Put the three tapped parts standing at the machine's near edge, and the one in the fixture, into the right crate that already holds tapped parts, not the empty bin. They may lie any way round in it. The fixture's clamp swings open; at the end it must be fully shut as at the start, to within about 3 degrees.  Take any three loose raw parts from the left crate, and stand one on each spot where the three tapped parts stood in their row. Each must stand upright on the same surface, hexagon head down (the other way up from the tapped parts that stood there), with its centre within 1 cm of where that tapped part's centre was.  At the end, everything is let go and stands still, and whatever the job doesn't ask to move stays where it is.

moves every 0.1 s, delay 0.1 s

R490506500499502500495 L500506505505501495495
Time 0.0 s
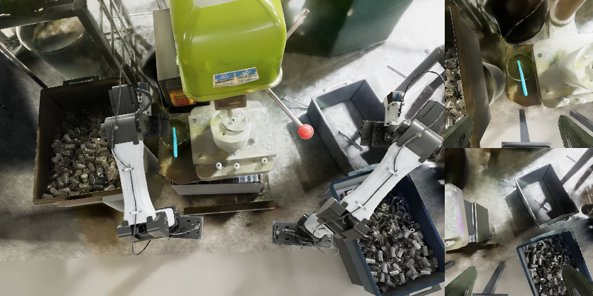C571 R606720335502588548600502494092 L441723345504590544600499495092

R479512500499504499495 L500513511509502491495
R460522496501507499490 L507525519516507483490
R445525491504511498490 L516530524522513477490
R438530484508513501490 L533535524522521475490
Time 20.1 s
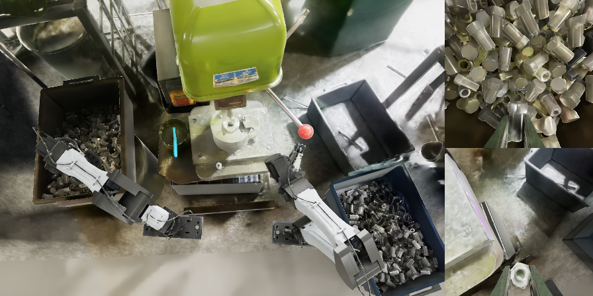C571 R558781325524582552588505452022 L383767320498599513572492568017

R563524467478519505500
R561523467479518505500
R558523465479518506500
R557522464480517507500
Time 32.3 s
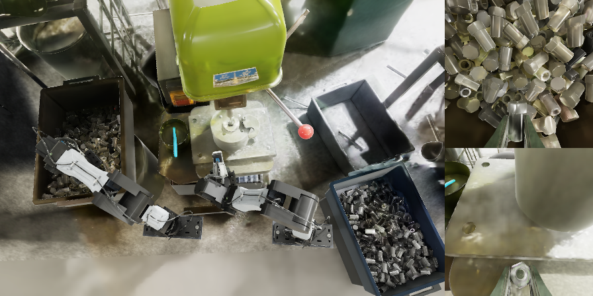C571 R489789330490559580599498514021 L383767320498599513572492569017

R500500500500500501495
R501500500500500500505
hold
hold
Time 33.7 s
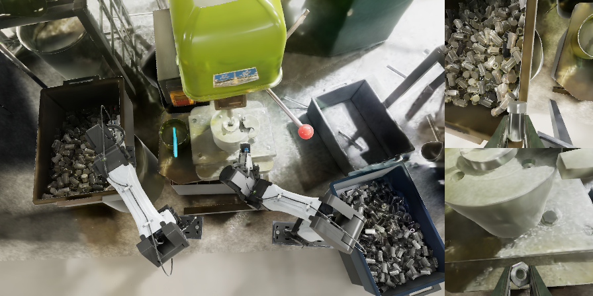C571 R515777331494570571599511498021 L415746324469590531595531505017

R570517481476515509500 L555518498491547522500
R569517478478516509500 L555523500491547521500
R568516476480518507500 L557527505490547520500
R568516475481519505500 L559528510490547520500
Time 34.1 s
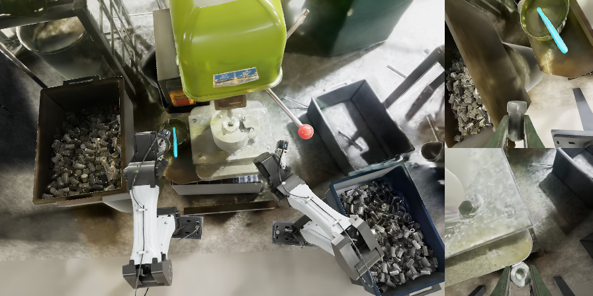C571 R543781326505585552594513469021 L437752324473587542574547451017

R568516475482519501500 L562529511490546521500
R568515475482518498500 L564530511489545523500
R569515473481517496500 L565529509490544526500
R570515473481516495500 L566527509492543527500
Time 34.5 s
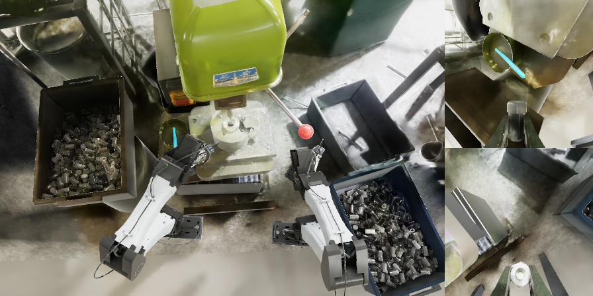C571 R570786318520594529579502439021 L461761328479587545525549416017

R569513474481515496500 L568522508496543529500
R569510475481515497500 L571516510500543529500
R570508475484514500500 L576510511505543528500
R572509473486515501500 L578509510507543529500
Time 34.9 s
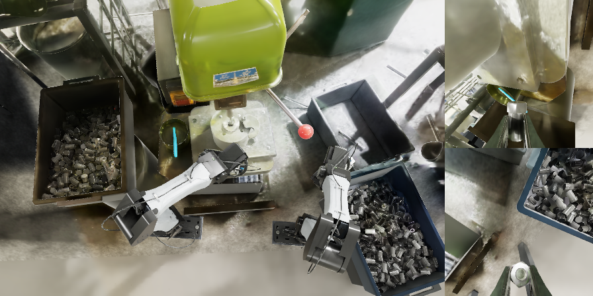C571 R590791309524597504562488423021 L482769329477584548475543413017

R574510472491514503500 L580510508510543531500
R573512471494514504500 L581510506512543532500
R572512470499514503500 L582510505515542533500
R570513471504514503500 L582510504517540535500
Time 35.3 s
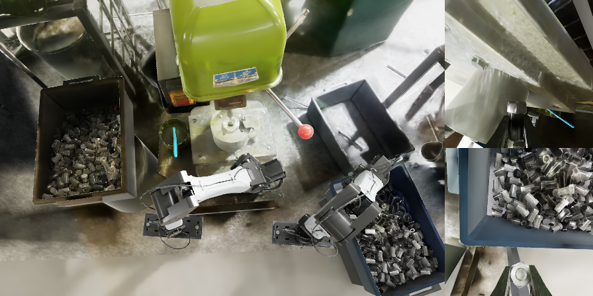C571 R618797296518597487538481410021 L514775330481573566423531444017

R570511471509513501500 L564519507514531533500
R570511471512513499500 L546528509512522530500
R569510472515511495500 L523527510508512523500
R568510472516510493500 L510523509505506516500
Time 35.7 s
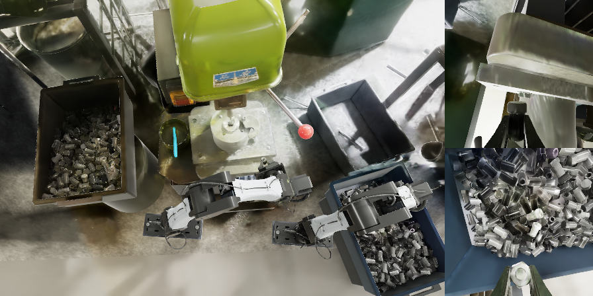C571 R643802284519598492516489402021 L531784332481561577405509470017

R546523484513505495500 L505511506504503508500
R525535497509500497500 L505504503504502504500
R505546507506497501500 L504501502504502502500
R496549509504496503500 L504502502503501502500
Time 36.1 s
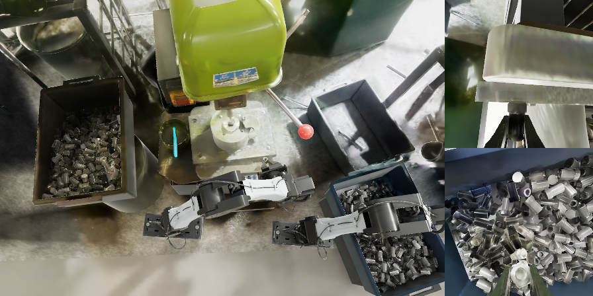C571 R657810277526597498507496400021 L532786333479559578404504472017

R490544507502496504500 L503503501503501502500
R486537506502497505500 L503503501503501501500
R487522505502497504500 L502503500
R489512505502497503500 L501502500
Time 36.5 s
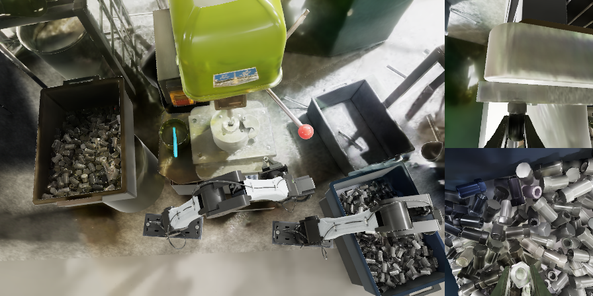C571 R658823278525597499508497400021 L532786333479557579404504472017

R491506506502497502500
R491505506502497503500
R490505506502497503500
R490506505501497503500
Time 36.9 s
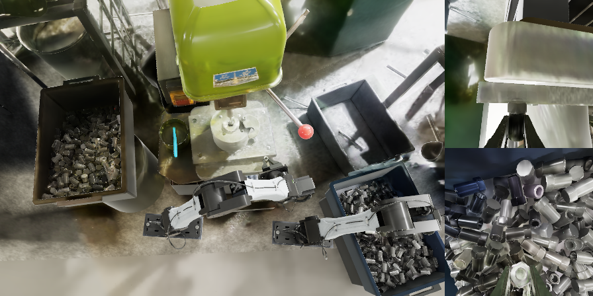C571 R658824278526597500508498400021 L532786334479556580404504472017

R490505504501498503500
R494503503
R497501503
R498501502
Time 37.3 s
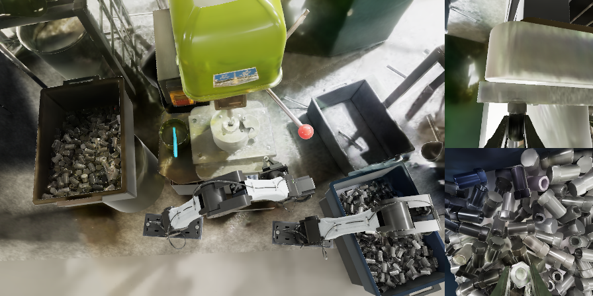C571 R656825278524597501510499400021 L532786334479556580404504472017

R498501501
R498501501
hold
hold
hold
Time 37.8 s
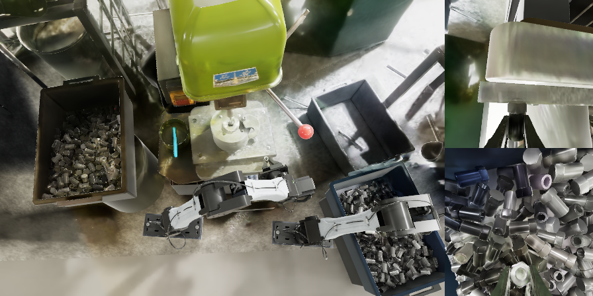C571 R655825279523597502510499401021 L532786334479556580404504472017

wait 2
L498505500499500502500
L498509501
L497510501499499503500
L497510501499499503500
L497509501
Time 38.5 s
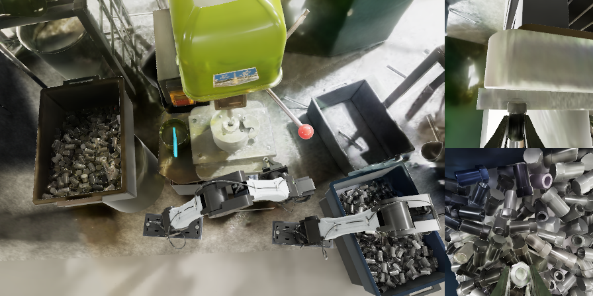C571 R655825279523597502510499401021 L532789334478556580404502473017

L499506502499499501500
L499505502
L499507502499499502500
L500505502
